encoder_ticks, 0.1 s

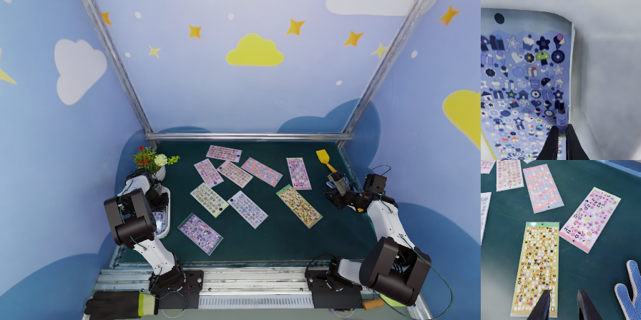R joints -26 73 49 -38 -41 -50, 304 -322 151, 61 44 -66, 58 -82 -1, 28. L joints 24 104 67 -55 3 11, 282 417 32, 0 -8 -100, 23 -97 8, 9. Camera -123 65 893, 64 -1 -77, 0 -100 1
1754,2881,2600,1616,1579,1476,28,2324,3233,2806,1419,2088,2173,9

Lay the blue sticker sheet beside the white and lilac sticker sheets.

1754,2881,2600,1616,1579,1476,28,2333,3212,2848,1361,2087,2182,2
